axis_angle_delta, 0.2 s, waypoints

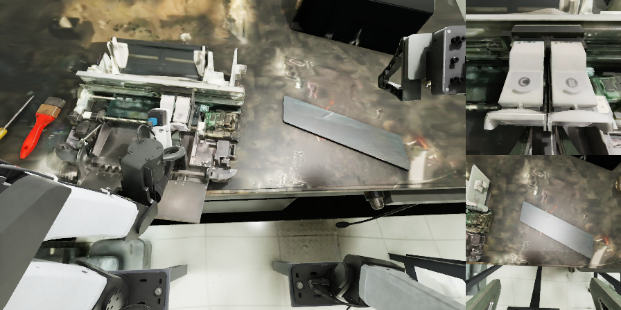R 275 -267 315, 47 2 -88, 4 -100 0, 92. L 342 129 46, 89 -12 -43, -13 -99 1, 25. Camera 66 -4 568, 38 -2 -92, -4 -100 1

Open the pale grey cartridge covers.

right position: 0.0 0.0 0.0
left position: 0.9 -0.6 3.9; rotation: -0.17 -0.96 -0.21 3.4; gripper: 2.5
